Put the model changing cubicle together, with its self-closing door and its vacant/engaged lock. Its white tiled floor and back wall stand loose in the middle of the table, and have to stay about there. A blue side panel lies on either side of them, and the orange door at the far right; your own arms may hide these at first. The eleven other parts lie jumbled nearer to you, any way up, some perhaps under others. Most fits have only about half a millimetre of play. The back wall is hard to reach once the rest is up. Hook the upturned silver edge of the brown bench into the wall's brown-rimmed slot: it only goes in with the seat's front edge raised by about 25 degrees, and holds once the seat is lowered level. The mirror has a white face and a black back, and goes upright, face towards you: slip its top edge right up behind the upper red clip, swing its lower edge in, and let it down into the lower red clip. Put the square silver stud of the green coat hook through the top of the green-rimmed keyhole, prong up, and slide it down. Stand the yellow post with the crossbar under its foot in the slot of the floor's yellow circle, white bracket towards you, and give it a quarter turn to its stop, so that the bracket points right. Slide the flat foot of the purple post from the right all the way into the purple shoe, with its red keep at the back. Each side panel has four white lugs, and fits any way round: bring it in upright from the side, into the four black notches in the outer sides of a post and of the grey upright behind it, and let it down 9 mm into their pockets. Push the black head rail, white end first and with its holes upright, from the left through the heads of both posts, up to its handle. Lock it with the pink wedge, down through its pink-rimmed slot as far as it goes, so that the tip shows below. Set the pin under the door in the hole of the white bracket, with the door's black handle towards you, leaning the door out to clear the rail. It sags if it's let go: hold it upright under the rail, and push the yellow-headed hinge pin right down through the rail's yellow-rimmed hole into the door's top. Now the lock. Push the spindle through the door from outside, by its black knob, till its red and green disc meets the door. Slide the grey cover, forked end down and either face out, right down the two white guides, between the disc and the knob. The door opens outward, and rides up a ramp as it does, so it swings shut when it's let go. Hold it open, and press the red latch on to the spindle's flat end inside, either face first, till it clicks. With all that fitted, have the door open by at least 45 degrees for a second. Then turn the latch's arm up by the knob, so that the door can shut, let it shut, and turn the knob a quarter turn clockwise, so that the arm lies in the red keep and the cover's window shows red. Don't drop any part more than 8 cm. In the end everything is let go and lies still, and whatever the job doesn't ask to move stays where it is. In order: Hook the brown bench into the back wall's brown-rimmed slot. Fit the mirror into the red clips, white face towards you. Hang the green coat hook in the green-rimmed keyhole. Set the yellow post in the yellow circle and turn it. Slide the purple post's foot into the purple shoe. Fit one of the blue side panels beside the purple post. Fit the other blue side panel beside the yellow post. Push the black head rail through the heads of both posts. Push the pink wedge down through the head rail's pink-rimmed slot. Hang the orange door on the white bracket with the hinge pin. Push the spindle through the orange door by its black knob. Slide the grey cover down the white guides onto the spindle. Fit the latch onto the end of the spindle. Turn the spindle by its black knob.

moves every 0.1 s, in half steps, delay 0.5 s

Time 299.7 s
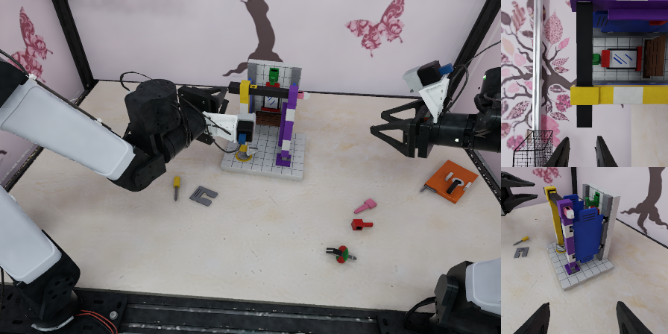C544 R563593377429532563566498575059 L491587389547502588496600499026

L502504500
L500504502
L500504502
L500504502
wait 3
R502512502484508503500 L502522500482510495500
R506524504466516507500 L504544498465518491500
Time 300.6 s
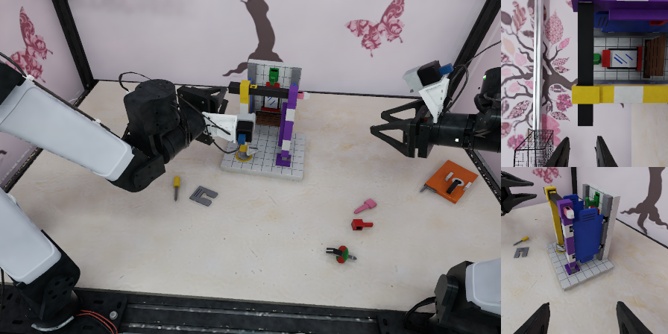C544 R563593377429532563566498575059 L490586389547502588496600500026

R509544507439530513500 L490558495438526479510
R511558509417542516500 L477560492419530466510
R509568511399554516500 L459548485402528449516
R513568511391562514500 L454538475391528438510
R518570505388570511495 L449524460386524431513
R522572496386576507495 L450514444384522427509
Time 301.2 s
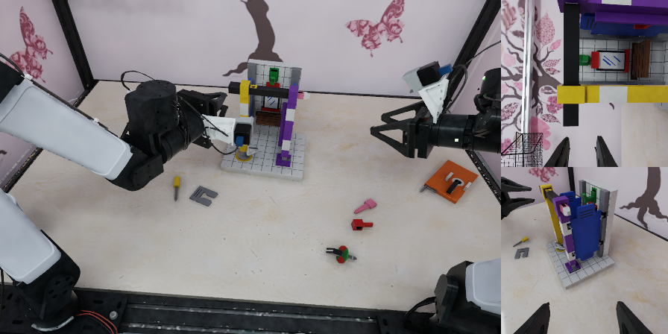C544 R564595377431536563569506572059 L490591389549510586497599489028

R525572486388582499495 L452492429388518422510
R526568478391584492500 L456474421392514420505
R532562469396590484500 L462462425406510427500
R537558461400594476500 L467456432421508434500
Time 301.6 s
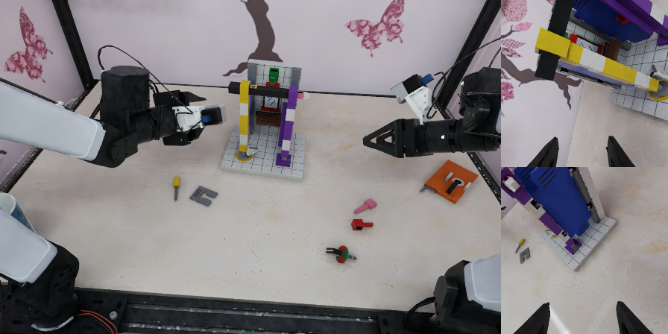C544 R564606376440559554580541543059 L478597391559532574517584449047

R541548455409596467500 L476460452446506452500
R544540452415594458500 L481466467465504467500
R543528455428584455500 L496474478480506479500
R539520461440574456500 L503478486489506487500
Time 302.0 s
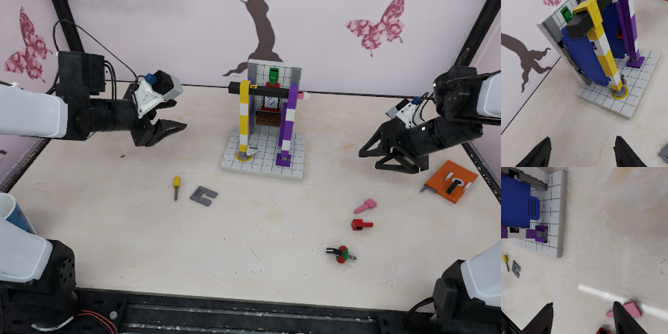C544 R565618372456584532585551485053 L465595386573540555541539418058

R528510472459550465500 L505480490495508490500
R519502483472532474500 L505482492497506492500
R513496491484516481500 L504482494500506494500
R512494495491508487500 L504482494502506494500
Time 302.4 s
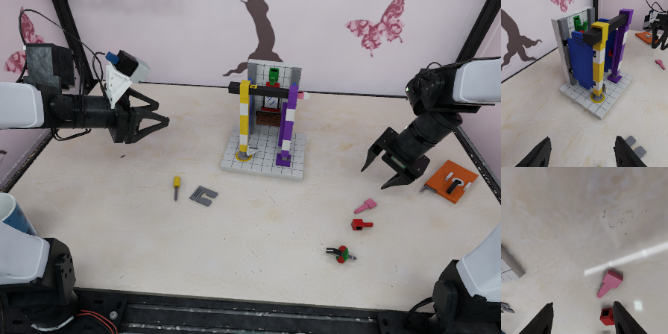C544 R568625367476597505572521433053 L459591381580537548549508413058

R510494495495504490500 L502484496502504496500
R508492495495500492500 L502490496
R506492498496500494500 L502496498
R506492498496498494500
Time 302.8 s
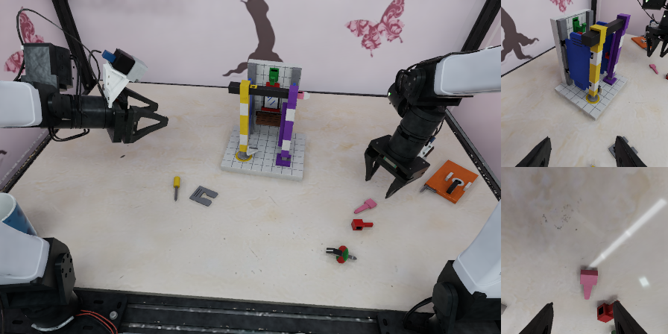C544 R571628363488599489554497416053 L459590380581536546548503412058

R504494498498498494500
R504498498
R502500496
hold
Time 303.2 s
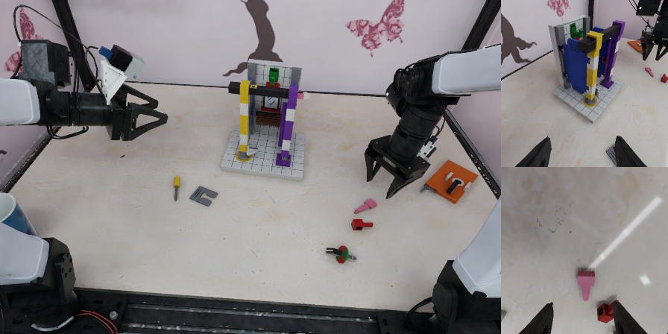C544 R571628363490599487551494414053 L459588380583534544547502412058

hold
hold
hold
R496510506502500502500
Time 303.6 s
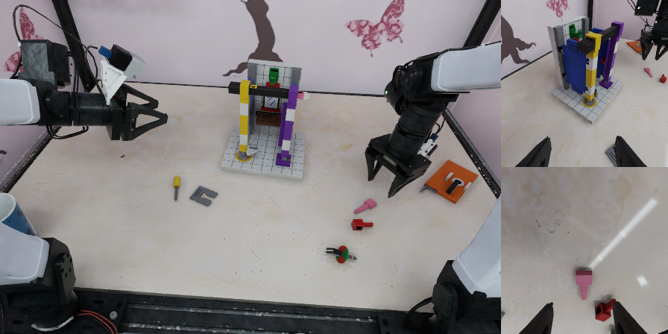C544 R572627363493599486552492415053 L460588380583534544546502411058

R495522510504502502500
R491540509
R488554505
R489558493
R491554491500502502500
R493540492500502502500
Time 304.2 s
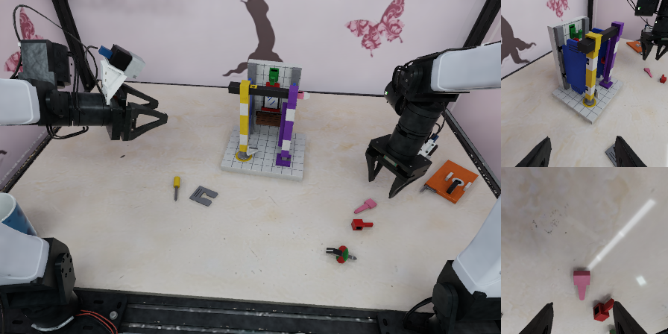C544 R572628363493599486552491415053 L460588380583534544546502411058

R495528492
R495520492
R495514492
R496510494
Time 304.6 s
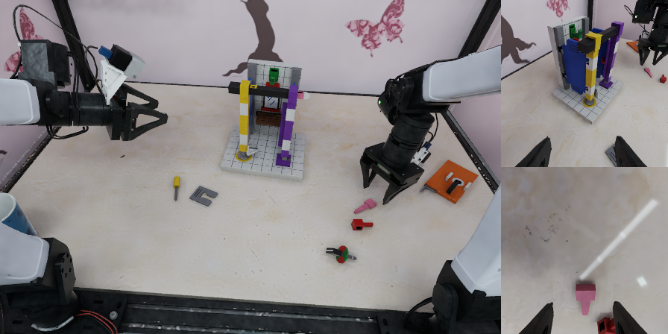C544 R571634363493599486552491415053 L460588380583534544546502411058

R497510492
R497510492
R497510492
R497508492
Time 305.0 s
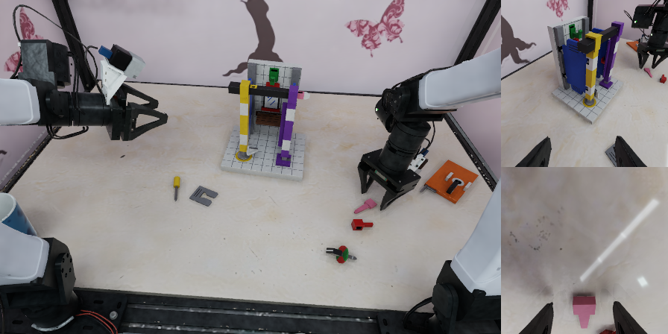C544 R571637362493599486551491415053 L460588380583534544546502411058

R498504496
hold
hold
hold
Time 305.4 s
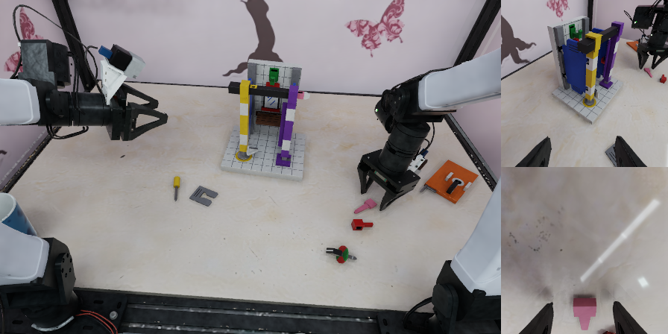C544 R570638362493599486551491414053 L460588380583534544546502411058

hold
R500498498498500500460
R500498500498500500460
R500498500498500500465
